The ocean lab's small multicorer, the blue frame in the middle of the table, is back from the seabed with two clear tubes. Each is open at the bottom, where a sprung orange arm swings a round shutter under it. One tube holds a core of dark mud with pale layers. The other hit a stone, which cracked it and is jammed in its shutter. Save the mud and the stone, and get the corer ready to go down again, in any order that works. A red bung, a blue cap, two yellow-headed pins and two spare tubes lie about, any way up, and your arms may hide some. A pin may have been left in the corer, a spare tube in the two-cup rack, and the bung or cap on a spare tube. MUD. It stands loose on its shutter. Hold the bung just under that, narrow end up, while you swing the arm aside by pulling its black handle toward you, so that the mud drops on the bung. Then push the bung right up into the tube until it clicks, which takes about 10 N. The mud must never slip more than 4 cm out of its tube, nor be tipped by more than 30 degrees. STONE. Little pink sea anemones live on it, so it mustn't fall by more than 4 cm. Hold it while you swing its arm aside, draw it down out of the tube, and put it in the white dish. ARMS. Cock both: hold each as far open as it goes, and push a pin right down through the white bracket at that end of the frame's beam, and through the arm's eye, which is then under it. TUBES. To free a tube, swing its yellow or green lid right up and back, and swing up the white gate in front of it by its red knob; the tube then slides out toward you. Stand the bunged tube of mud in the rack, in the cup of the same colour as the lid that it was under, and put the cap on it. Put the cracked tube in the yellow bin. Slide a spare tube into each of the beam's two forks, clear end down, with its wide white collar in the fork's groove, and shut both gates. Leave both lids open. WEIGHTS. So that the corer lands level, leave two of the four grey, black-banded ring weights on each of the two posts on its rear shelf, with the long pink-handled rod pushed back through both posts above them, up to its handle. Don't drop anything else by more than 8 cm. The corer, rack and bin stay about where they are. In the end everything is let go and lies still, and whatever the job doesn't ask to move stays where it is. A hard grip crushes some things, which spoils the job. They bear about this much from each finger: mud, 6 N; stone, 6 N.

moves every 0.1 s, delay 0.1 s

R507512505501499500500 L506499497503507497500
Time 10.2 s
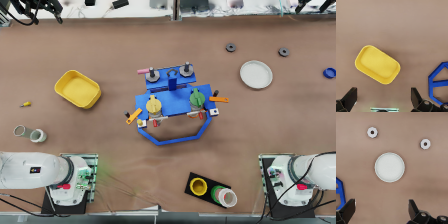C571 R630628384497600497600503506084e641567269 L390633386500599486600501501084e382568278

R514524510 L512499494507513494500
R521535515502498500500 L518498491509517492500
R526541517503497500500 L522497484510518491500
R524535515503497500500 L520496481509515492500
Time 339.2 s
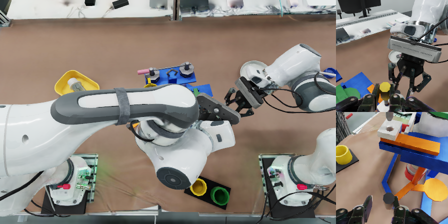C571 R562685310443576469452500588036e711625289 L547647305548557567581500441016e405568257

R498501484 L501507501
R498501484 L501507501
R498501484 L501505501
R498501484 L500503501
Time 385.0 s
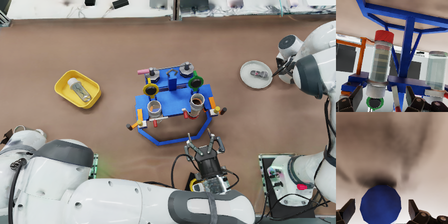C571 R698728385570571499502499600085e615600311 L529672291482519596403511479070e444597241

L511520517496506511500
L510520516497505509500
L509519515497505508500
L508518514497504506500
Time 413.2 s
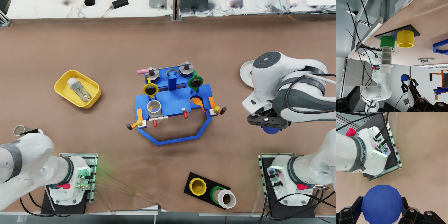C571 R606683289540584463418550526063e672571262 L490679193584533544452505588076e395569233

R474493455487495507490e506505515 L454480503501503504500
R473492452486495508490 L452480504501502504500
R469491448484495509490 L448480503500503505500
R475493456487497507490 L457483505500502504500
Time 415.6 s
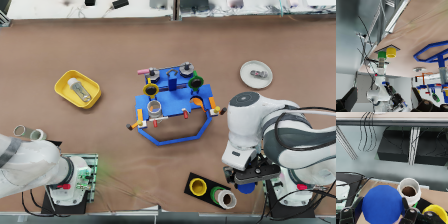C571 R566672236520576438402510481063e663572277 L421656187581548534460503592084e357569269

R483504475493499502490e477495503 L460486513503498504500
R483504477494499502490e476495502 L458488515503498505500
R481503476493500502490 L452489517503497506500e479513520
R484503479494500501490 L460491514503498505500e477514519
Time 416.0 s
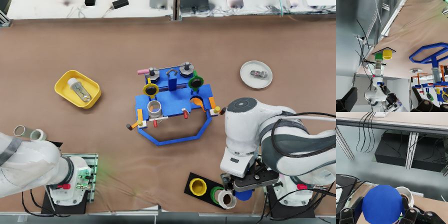C571 R563672231518574436403505478063e661572279 L410653188579550535458502591084e354571272

R484504481495500501490 L459491516503498504500
R484505482495500501490 L458492519503497504500
R483506481495500501490 L454492521503496505500
R485506484496501500490 L463493518503496504500
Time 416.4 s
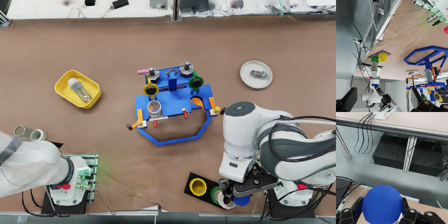C571 R561672227517573434403501475063e659572279 L398652191577551537457500590084e351573275

R486509486496501499490 L461495519503496504500e479514514
R488510488497502499490 L458498522503495505500e478514514
R488512489496502499490 L453499524503495504500
R489511490497502498490 L463497521502495503500
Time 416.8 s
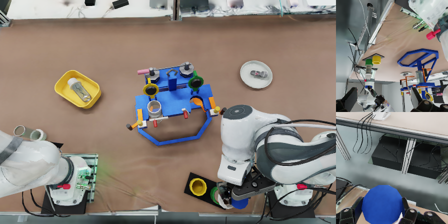C571 R560673225517573434403499474063e657571279 L386651195575553540455497589084e349574276

R491512490497502498490 L464499522502494503500
R491513491497502498490 L462502525502493503500
R491513492497502498490 L457505528502492503500e480513509
R492512492497503498490 L464504523502493502500e479514510
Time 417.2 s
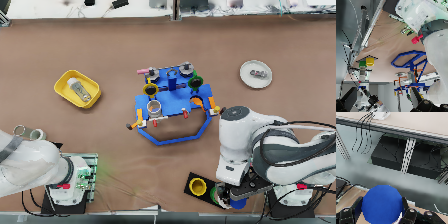C571 R559675225517572433404499474063e655571279 L376651200573554543452495587084e347575278

R492513492498503498490 L464505525502493502500
R492515492498503498490 L463507527502492502500
R493517492498503498490 L460509531502491502500
R494516492498503498490 L468508526502492501500
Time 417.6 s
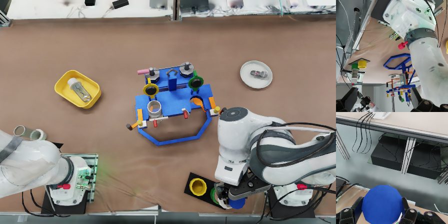C571 R558677225517572433403498474063e653570278 L366653207570553547448493585084e345576279

R495514492498503498490 L468510527502492501500
R495511492497503498490 L466512530503491501500
R495509491497503498490 L463515533503490501500
R495508491497503498490 L470512527503492500500
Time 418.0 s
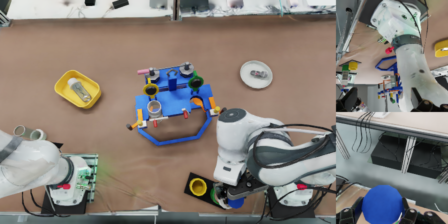C571 R558678225517573433403499474063e652570277 L357656214567552552443491582084e344577279

R495508491497503498490 L470514528503492500500
R495508492497503498490 L469516531503491500500e479515508
R495508492498503498490 L466519535504490500500e479515507
R495508492498503498490 L473515528503492499500
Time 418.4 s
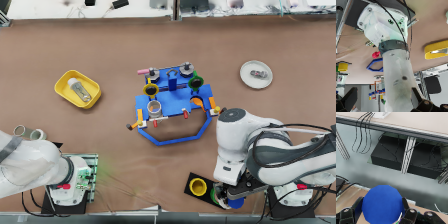C571 R558678225517572433403499474063e652570277 L349660222565551557439490578084e342578279

R495508492498503498490 L474517529503492498500
R495508492498503498490 L473519531503491498500
R496508492498503498490 L470523535504490498500
R496508493498502498490 L476519528503492498500
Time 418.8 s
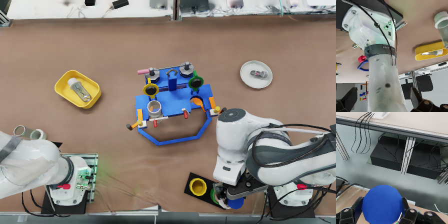C571 R558679224516572432403499475063e651570277 L342665230563548562435489575084e340579280

R498507496 L478521529503492498500
R498504497 L478523531503491497500
R497501498 L476527535503490497500e481515506
R497500498 L482524529503491497500e482515505
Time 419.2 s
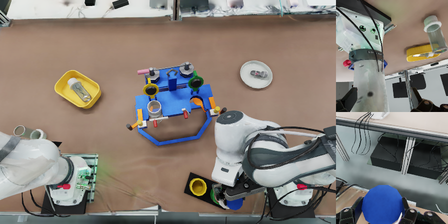C571 R558680224517571432403500475063e649569276 L335670238561545566431489571084e338581280

R497500498 L483526530503492496500
R497500498 L483528532504491496500
R497500497 L480532536504490496500
R497500497 L485528529504491496500
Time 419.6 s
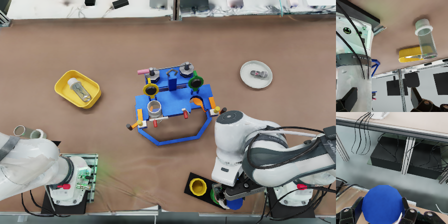C571 R558680224517571432403500476063e649569276 L330676247559541570427490568084e335583280

R498500498 L487530528503492496500e478520506
R498500499 L486532529503491495500e476522506
R498500499 L484535532503491495500
R498500499 L484539534504491494500
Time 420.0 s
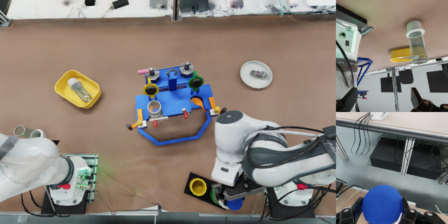C571 R558680223517571432403500476063e649569276 L325683256558535574424491564084e332586280

R498500499 L484542534503491494500
R498500499 L486541530503492494500
R498501499 L486542529502492494500
R498501499 L485542529502492494500
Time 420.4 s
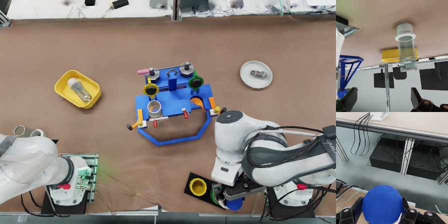C571 R557680223517571431403500476063e649569276 L322691267556529578420494560084e327590282

L487535522502493495500e476529506
L487534520502493495500e477529504
L485533519502493495500
L486527514502494497500
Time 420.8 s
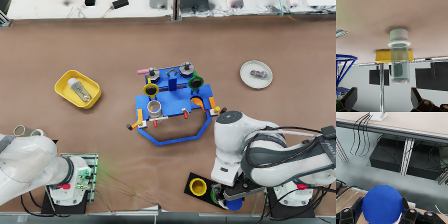C571 R557680223517570431403500476063e648569276 L319699275555525580418498557084e322596284

L488526515502494497500
L489525515502494497500
L491522513502494498500
L494520512502495498500
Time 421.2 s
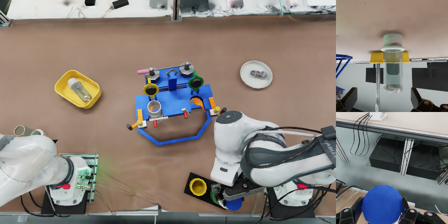C571 R557680223517571431403500476063e648569276 L318704279554522581417499555084e320599285

L496518511501495499500
L496516511501495499500
L496514509501495499500
L498514509501496500500
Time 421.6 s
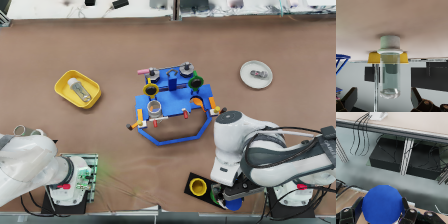C571 R557680223517571431403500476063e648569276 L318706282554521582416500555084e319601286

L499513510501496500500
L501513511500496500500
L502514512500496500500
L503514511500496500500
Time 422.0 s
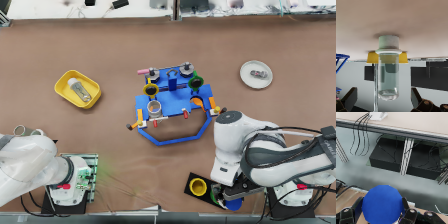C571 R557680223517571431403500476063e648569276 L318706283554520582416500555084e319601286

L503513509500496500500
L503513508500496500500
L502513506499495501500
L502513506499495501500
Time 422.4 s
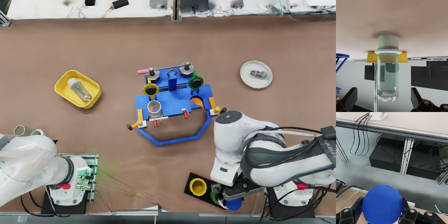C571 R557680223517571431403500476063e648569276 L318706284554520582417500555084e319601286

L502512505499495501500
L501512505499496501500
L501511505500496501500
L501511506500496501500
L501511506500496501500
L501511505500496501500
L501511506500496501500
L501511506500496501500
L501511506500496501500
L501511505500496501500
L501511505500496501500
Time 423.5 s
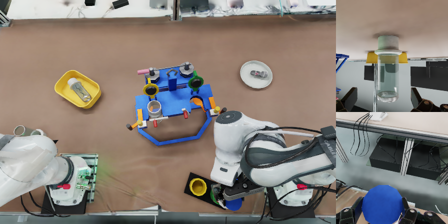C571 R557680223517571431403500476063e648569276 L318707285553520582416500554084e319602286

L502510504499497500500
L502509504
L502509504
L501508503
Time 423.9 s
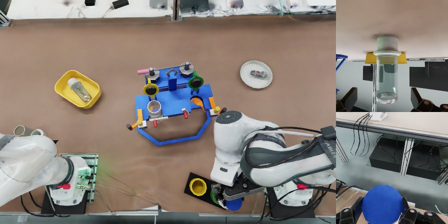C571 R557680223517571431403500476063e648569276 L318707285553520582416500554084e319602287

L501508503
L501508503500497501500
L501508503500497501500
L501508502
L501508502
L501508502
L501508502
L501508502
L502508502
L502506501
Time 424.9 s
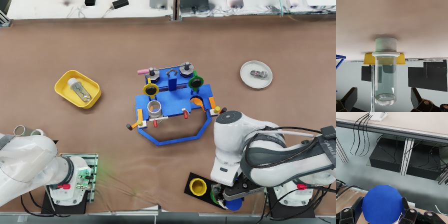C571 R557680223517571431403500476063e648569276 L318708285551521584414501552084e319603287

L502504501
L501502501
hold
hold
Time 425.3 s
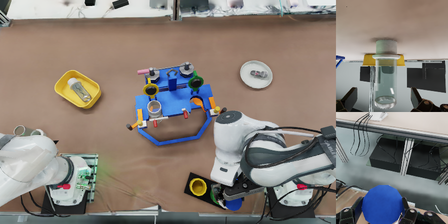C571 R557680223517571431403500476063e648569276 L318709285550521584414501551084e319604288

hold
hold
hold
hold
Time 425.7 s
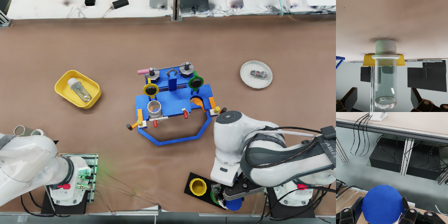C571 R557680223517571431403500476063e648569276 L319709286551521584414500552084e319604288

hold
R501507500 L507502510
R502514500 L513505520
R502517500 L518506529
R502519500 L520506532
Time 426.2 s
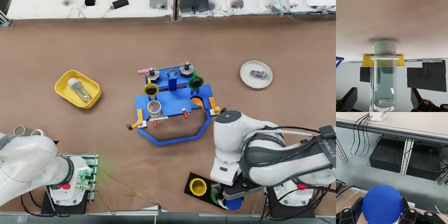C571 R557681223517570430403500476063e647569275 L321711289550521584414500551084e320604290

R501516499 L516503525
R500513499 L513500521
R500509499 L510498517
R500507499 L507497516
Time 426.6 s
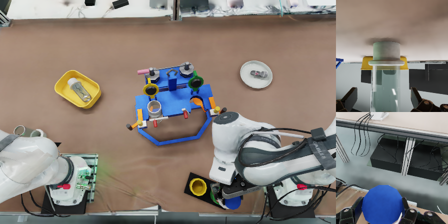C571 R558684223518570431403501475063e645568274 L326714296552521583415500553084e323604295

R500505499 L506496514
R500505499 L505495514
R500505499 L504494513
R500505499 L503493513
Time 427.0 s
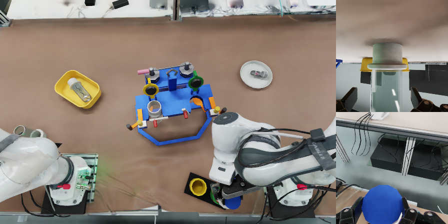C571 R558684223518570431403501475063e645568274 L328715299551521583415501552084e325604297

R500505499 L503493513
R500505498 L503492514
R501503498 L503492513
R501502499 L502491511
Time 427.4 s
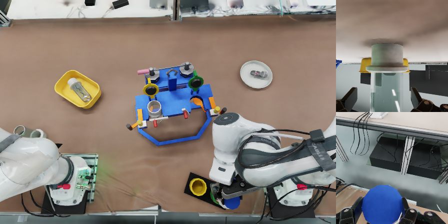C571 R557685223517571431403500476063e645568274 L329716301551522583415500553084e325604298

L500491508
L499491507
L498491506
L498491506
L498490506
L498490506
L498491506
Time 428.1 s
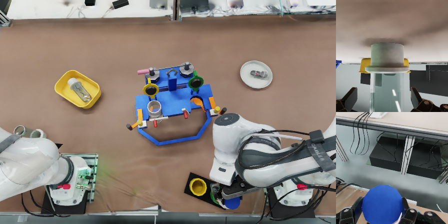C571 R557686223517571431403500476063e645568274 L330715302551522583415500553084e326603299

L498492505
L499493504
L499493504
L499494504
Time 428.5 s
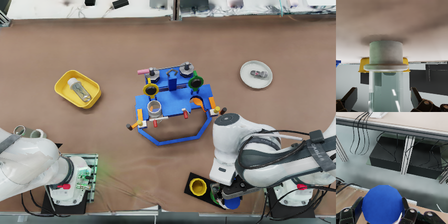C571 R557686223517571431403500476063e645568274 L330715302551521583415499552084e327602298

L498494504
L498494504
L498494504
L498494504
L498494504
L498494504
L498495502
L498496501
L499497500
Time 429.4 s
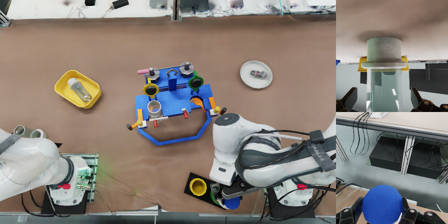C571 R557686223517571431403500476063e645568274 L330714303551521584415498552084e327601297

L499498499
L499499499
L499499499
L499499499
L499499499
L499499499
L499499499
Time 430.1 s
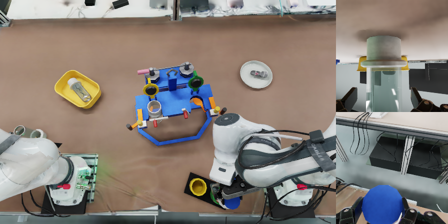C571 R557686223517571431403500476063e645568274 L330714303551521584415499552084e327600297

L499499499
L499499499
R499500497 L499499498500500499460
R498501495 L499499498500500500460
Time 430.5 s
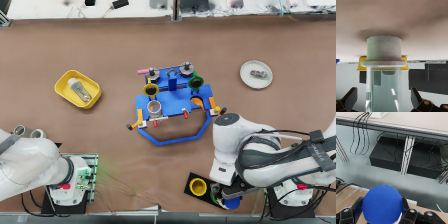C571 R557686223517571431403500476063e644568274 L330714303550521584414500552083e327600297

R498501496 L499500499500500500460
R499502497 L500500499500500500460
R500502499 L500500499500500500460
R500502500 L500500499500501500460
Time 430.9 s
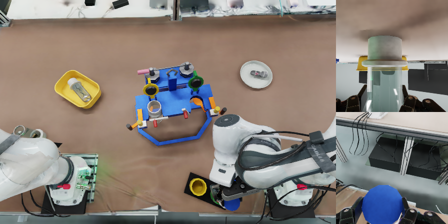C571 R557685222516570431403500476063e644568274 L329714303550521584414500551053e327600297

R500502500 L500500499500501500460
R500502500
R500502500
R500502500
R500502500
hold
L500491499
L500483499
L500481499
L502477499
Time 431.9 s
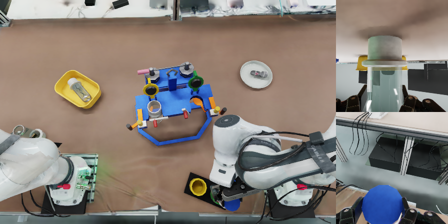C571 R557686222517570431403500476063e644568274 L328712303550521584414500551053e328598296

L505477499
L508479500
L509483500
L509485500
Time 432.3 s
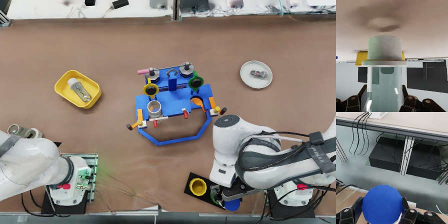C571 R557686222517570431403500476063e644568274 L327707303549521584414499551053e330594293

L509485499e512485494
L508485499e512484492
L507484499
L507486500
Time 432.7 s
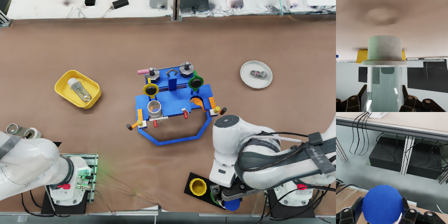C571 R557686222517571431403500476063e644568274 L328705303550521584414500551053e332591292

L507489500
L508492500
L508495499
L508496499
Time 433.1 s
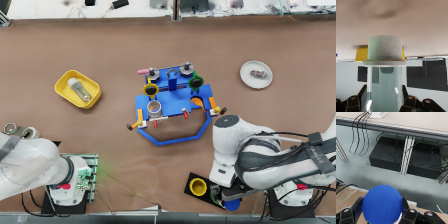C571 R557686222517571431403500476063e644568274 L327703303549521585414499550053e334589290

L508496498
L508496499
L508496499
L508496499
L508496499
L508496499
L506496499
L504496499
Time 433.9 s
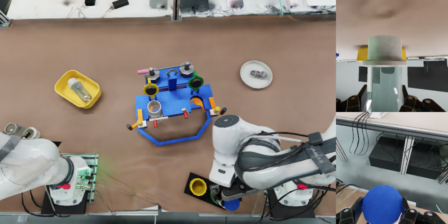C571 R557686222517571431403500476063e644568274 L329703303550522584414500552053e334589290

L502496500
L501497500
L500497500
L500497500
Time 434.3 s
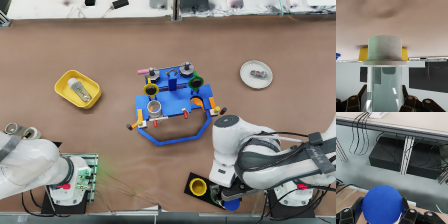C571 R557686222517571431403500476063e644568274 L329703303551522583415500552053e335589291

L500497500
L500497500
L500497500
L500497500
L500497500
L500497500
L500498500
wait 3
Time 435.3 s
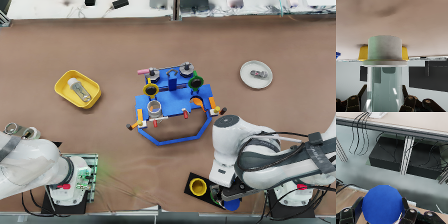C571 R557686222517571431403500476063e643568273 L330702303551521583415500552053e335588291

R500502500
R500505500
R500508500
R500510501
R499510501
R499510502
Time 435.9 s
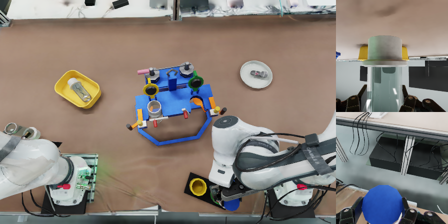C571 R557688222517570431403500476063e642568272 L330702303551521583415500552053e335588291

R498510502
R498510501
R498508501
R498506501
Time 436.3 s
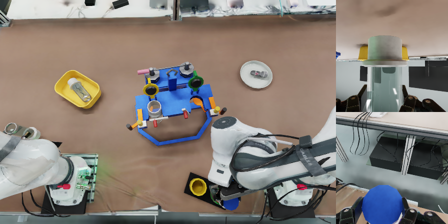C571 R557690222518570431403501476063e640568271 L330702303551521583415500552053e335588291

R498504501
R498502501
R498502501
R498502501
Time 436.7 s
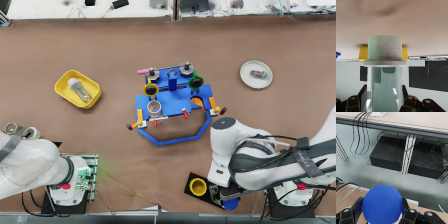C571 R557691222518570431403501476063e639567270 L330702303551521583415500552053e335588291

R498502501
R498502501
R498502501
R499502501
R499502501
R500502502
R500501502
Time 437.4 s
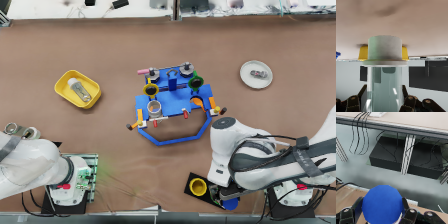C571 R557691222517570431403500476063e639567271 L330702303551521583415500552053e335588291

R500501501
R500501501501500501514 L495488492499503497490
R500501501501500501514 L491476483498506494490
R500501501501500501514 L486466476497509491490
R500501501501500501511 L480460473496510490490
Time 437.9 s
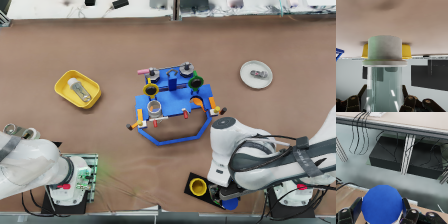C571 R557691222517570431403500476077e639567271 L330698299556519581417504556053e335588290

L480464477496509491490e500490482
R502501500 L481464476495509491490e500490482
R503501500 L484464475494509490490
R503501500 L484461472494510490490
